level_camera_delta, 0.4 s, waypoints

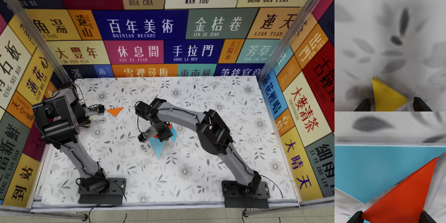R -10 881 389, 14 99 4, -46 3 89, 66. L -408 889 457, 0 100 1, 37 0 -93, 50. Camera 906, 1 86 51, 100 -1 0

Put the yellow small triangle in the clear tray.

R499491505503500504494 L500506501500500500499
